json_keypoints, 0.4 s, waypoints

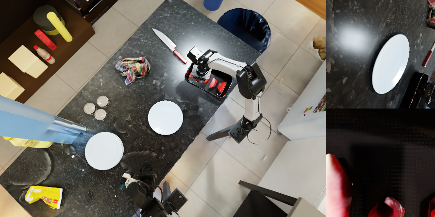R 379 -328 23, -1 0 -100, -88 -47 1, 25. L 233 225 163, 58 -50 -65, 51 -40 76, 19. Camera 213 137 1143, 16 -16 -97, -71 -71 0
{"right": {"points": [380.3, -327.7, 142.7, 399.0, -316.9, 22.6, 359.5, -338.2, 22.9]}, "left": {"points": [163.9, 284.4, 240.2, 243.1, 216.9, 177.4, 223.5, 232.6, 147.8]}}

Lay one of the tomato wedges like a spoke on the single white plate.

{"right": {"points": [380.0, -327.8, 142.7, 393.7, -319.8, 22.6, 364.8, -335.5, 22.8]}, "left": {"points": [163.7, 284.3, 240.1, 243.1, 216.5, 177.7, 223.0, 232.5, 147.3]}}
